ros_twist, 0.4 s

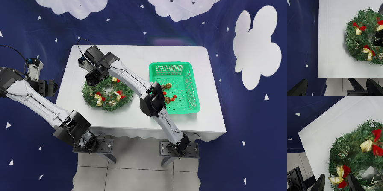R 293 249 185, 2 57 -82, 85 -45 -29, 37. L 186 397 307, 55 -1 -83, -1 -100 1, 92. Camera -171 -43 953, 46 2 -89, 4 -100 1

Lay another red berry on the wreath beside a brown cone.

right_twist: {linear: {x: 0.023, y: -0.267, z: -0.027}, angular: {x: -0.38, y: 0.17, z: -0.40}}
right_gripper: {position: 0.038}
left_twist: {linear: {x: 0.000, y: 0.000, z: 0.000}, angular: {x: 0.00, y: 0.00, z: 0.00}}
left_gripper: {position: 0.092}
